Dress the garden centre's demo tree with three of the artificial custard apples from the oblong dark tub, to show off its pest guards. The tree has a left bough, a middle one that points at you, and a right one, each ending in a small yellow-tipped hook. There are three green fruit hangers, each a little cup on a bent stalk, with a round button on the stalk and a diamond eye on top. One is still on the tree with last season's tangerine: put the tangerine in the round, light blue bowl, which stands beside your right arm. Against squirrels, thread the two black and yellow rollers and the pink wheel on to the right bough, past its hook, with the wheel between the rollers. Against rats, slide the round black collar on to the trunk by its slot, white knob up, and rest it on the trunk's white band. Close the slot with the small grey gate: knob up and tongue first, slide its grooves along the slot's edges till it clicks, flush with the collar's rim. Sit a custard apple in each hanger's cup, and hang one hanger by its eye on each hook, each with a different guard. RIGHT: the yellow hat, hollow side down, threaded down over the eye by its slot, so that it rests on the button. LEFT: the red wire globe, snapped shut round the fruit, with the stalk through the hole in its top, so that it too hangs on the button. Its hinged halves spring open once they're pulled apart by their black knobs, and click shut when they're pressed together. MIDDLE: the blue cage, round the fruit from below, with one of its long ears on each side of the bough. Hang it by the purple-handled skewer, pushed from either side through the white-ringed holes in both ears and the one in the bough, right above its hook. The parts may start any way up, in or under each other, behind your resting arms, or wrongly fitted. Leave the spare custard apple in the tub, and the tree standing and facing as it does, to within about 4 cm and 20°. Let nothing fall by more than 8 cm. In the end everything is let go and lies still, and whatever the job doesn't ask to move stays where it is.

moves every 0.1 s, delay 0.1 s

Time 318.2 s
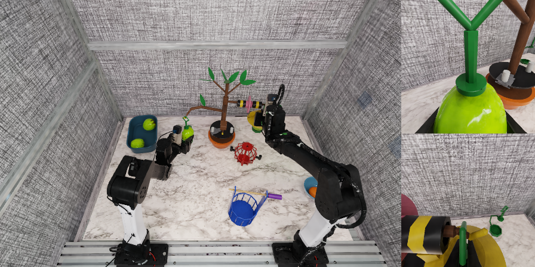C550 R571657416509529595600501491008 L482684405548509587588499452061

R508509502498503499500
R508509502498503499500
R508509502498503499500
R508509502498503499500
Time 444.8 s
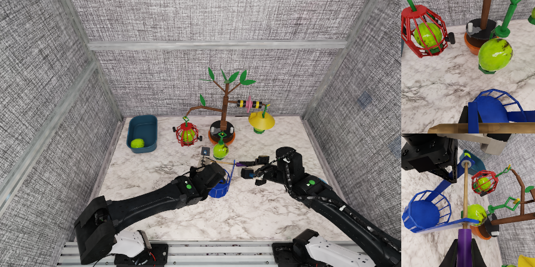C550 R537664347428545553511432572015 L503677354513555583599499485004

R512501496499500498490
R512501495
R512501495
R513501495
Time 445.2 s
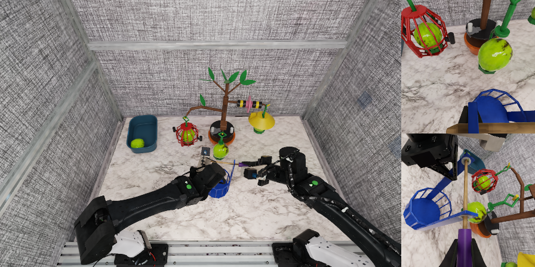C550 R539664347428545553511432573015 L503677354513555583599499485004

R512501496
R511502496
R511502496499500499490
R512502495
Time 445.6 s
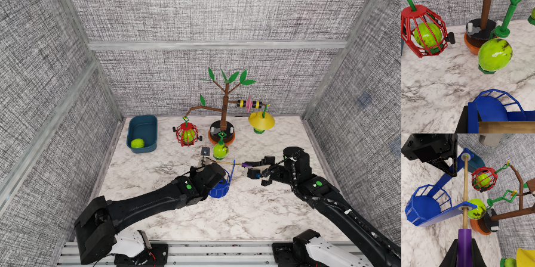C550 R542664347428545553511432573015 L503677354513555583599499485004

R511502495
R508503495
R505503496
R504502496
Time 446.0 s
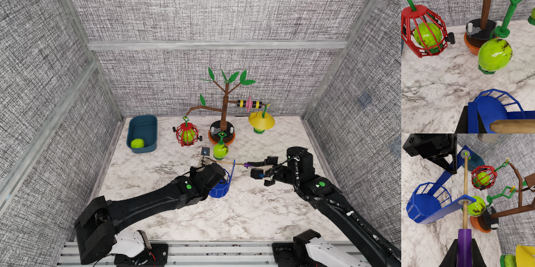C550 R544664347428545553512433573015 L504677354513554583599499485004

R503502496
R503502497
R504502497
R503502497
R503502497
R503502497
R503502497
R504502497
R503502497
R502501497
R501502498
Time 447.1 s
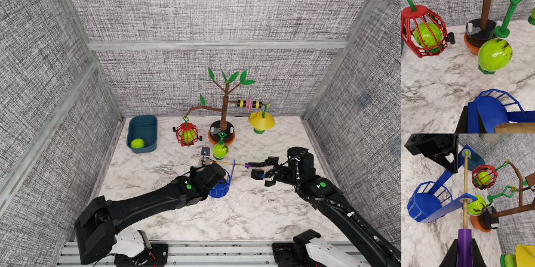C550 R544664346428546553511433573015 L504677354513554583599499485004

R501501498
R501502498
R501501498
R501501498
R501501498
R501501498
R501501498
R501501498
R501501498
R501502499
hold
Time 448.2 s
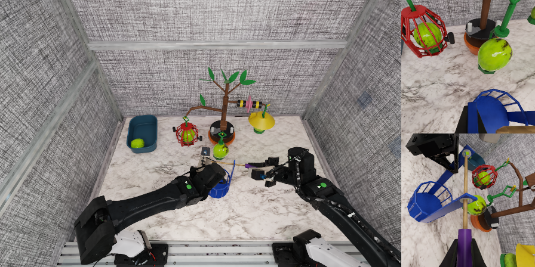C550 R544664346429546553511433573015 L504677354513555583599499485004

hold
hold
R505502499
R510502499498500500490
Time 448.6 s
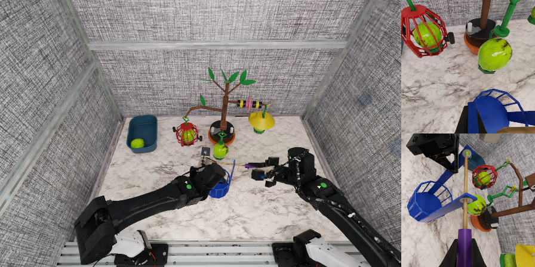C550 R545664346429546553511433573015 L504677354513555583599499485004

R513501498
R514501497
R515501497498499500490
R516501497
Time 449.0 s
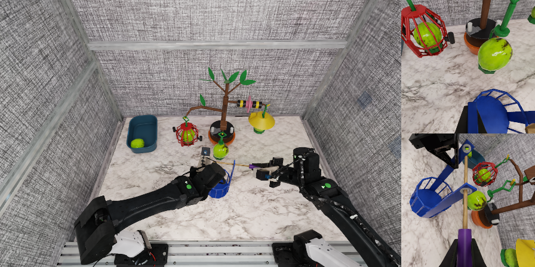C550 R550664345429546552512434574015 L503677354513555583599499485004

R518501497498499499490
R519500497
R519500496498500499490
R519499496
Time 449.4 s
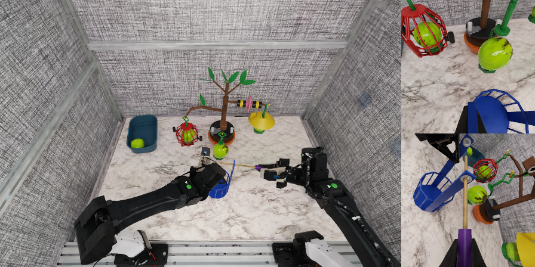C550 R556665344428547551512435575015 L503677354513555582599500485004

R520498496498499499490
R520498497
R520498497498499499490
R518497497
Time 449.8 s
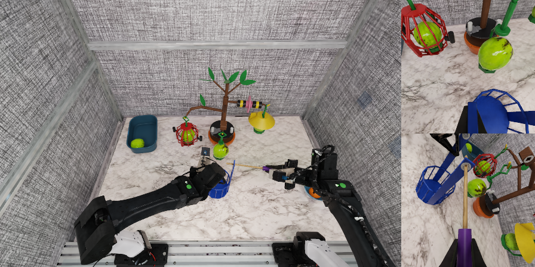C550 R562665343429547552513436576015 L503677354513555582599499485004

R518498497498498499490
R518497497498498499490
R518497497498498499490
R519498496
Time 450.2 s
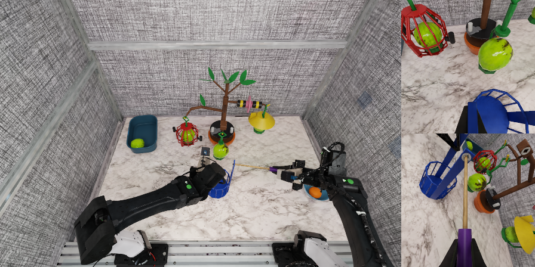C550 R569665342429549551513439578015 L503677354513555583599499485004

R517492504501497499490
R513484510504496500490
R508474521508495500490
R506470528510497500490
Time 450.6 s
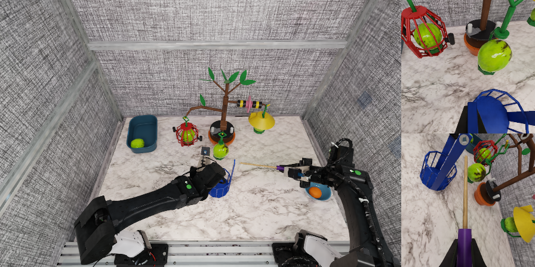C550 R575665345431551551512439578015 L504677355513554583599498485004

R504468534511497500490
R505467537512498500490
R505467539512499501490
R503467538512499501490
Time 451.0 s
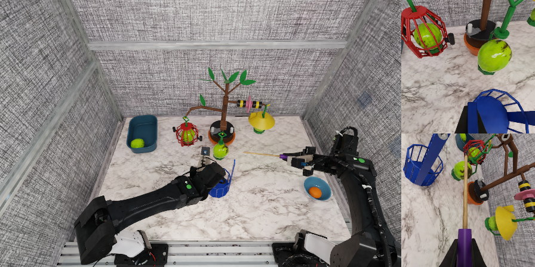C550 R579657356432548555510431572015 L504677355513554583599498485004

R501468536511498501490 L500502503
R500470534510498501490 L500503506
R499476525508498502490 L501504507
R499479521507498502490 L503504507
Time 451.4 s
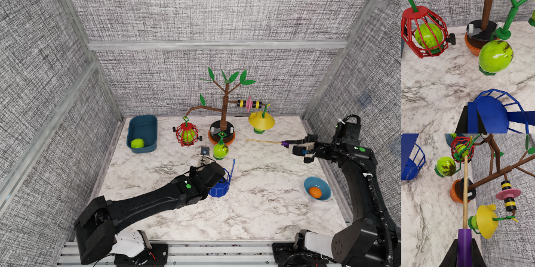C550 R581651365433544559509426566015 L503676355512554583599498487004

R498481519507498502490 L505505507
R498480519507498502490 L506506508
R497482517506498502490 L506507507
R496484513505498502490 L508507508499503501497
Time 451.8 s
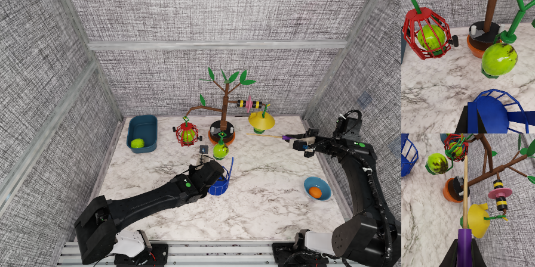C550 R582648369433542561509423563015 L502677357511554584599498488004

R495486509504498502490 L508507509499503501497
R495489507503498502490 L508507509499503501497
R495489506503498502490 L508508509499503500497
R495490506503498502490 L508507509499503500497
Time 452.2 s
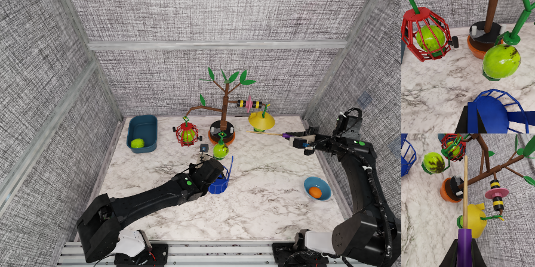C550 R582648370433542562509422562015 L502678359511554584599499488004

R495490506502498502490 L508507509499503500497
R495490505502498502490 L508507507499503500497
R495490505502498502490 L508506504499503500497
R495491505502498502490 L508505503499503500497
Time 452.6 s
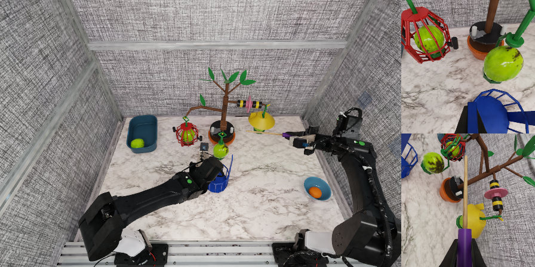C550 R582647370433541562509422562015 L503678361512554584599498488004

R495491505502498502490 L507505502499503501497
R495491505502498502490 L507505502499503501497
R495491505502498502490 L507505502
R495491505502498502490 L507505502
R496492504502498502490 L507505502
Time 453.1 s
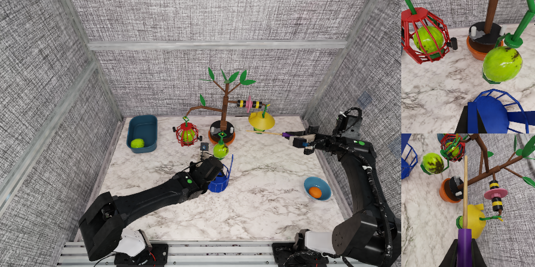C550 R581646371432541561509422562016 L503678361512554584599498487004

R498494503 L507505502
R499497501 L505505502
R500498501 L503503501
hold
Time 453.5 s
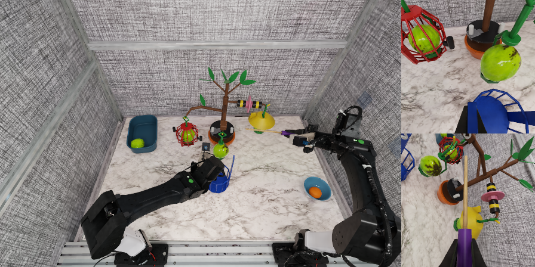C550 R581645371431539561509421561016 L504679361513555583599499485004

hold
hold
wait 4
L501501508
L502501515
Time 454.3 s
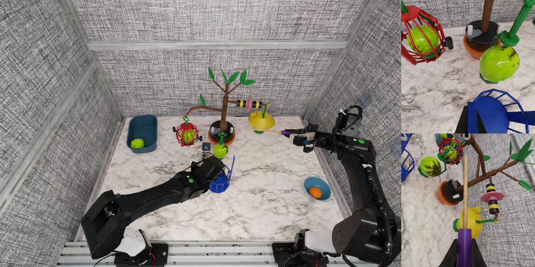C550 R581645371431539561509421561016 L504679362514554583599498485004

L503500522
L505498523
L506496523
L507496523
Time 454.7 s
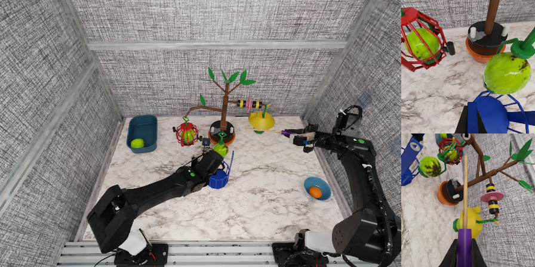C550 R581645371431539561509421561016 L504680368512555583599499486004

L507497522
L507497521
L507497520
L507497520
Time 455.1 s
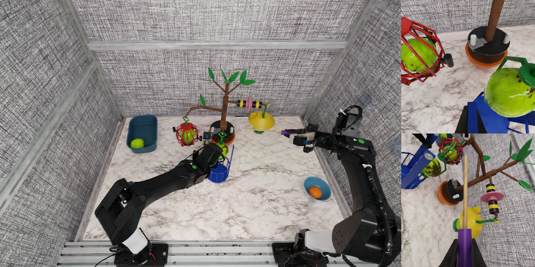C550 R581645371431539561509421561016 L505680376512555583599499486004

L507497520
L507498520
L506494516
L505490512
